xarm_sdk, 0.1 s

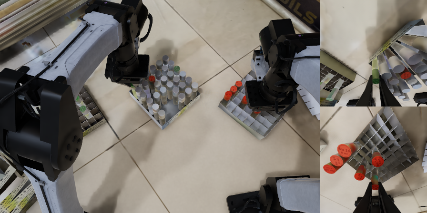R 226 -254 88, 1 -1 -100, -12 -99 1, 15. L 354 54 86, -2 0 -100, -22 -98 0, 15. Camera 6 0 705, 40 -1 -92, -15 -99 -5
right.set_servo_cartesian([226.3, -254.5, 88.0, 179.3, -0.5, -6.6])
right.set_gripper_position(134)
left.set_servo_cartesian([353.6, 53.6, 86.1, -180.0, 1.0, -12.7])
left.set_gripper_position(136)

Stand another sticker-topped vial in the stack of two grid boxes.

right.set_servo_cartesian([226.5, -254.0, 88.0, 179.4, -0.4, -6.6])
right.set_gripper_position(79)
left.set_servo_cartesian([353.6, 53.4, 86.3, -180.0, 1.0, -12.7])
left.set_gripper_position(95)
